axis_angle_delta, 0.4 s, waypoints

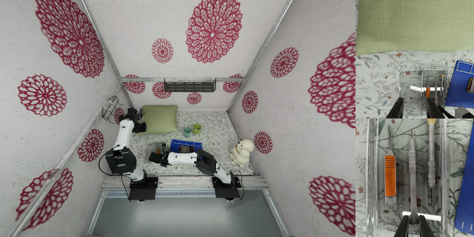R 181 189 35, 45 21 -87, 5 -98 -21, 14. L 335 330 207, 30 -15 -94, 7 -98 18, 30. Camera -127 64 887, 66 -1 -75, -1 -100 1

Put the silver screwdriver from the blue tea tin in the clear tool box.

right position: 0.0 0.1 0.2; rotation: 1.00 0.04 0.02 0.5; gripper: 2.8
left position: 0.4 -2.9 0.2; rotation: 0.18 -0.60 -0.78 3.2; gripper: 3.1
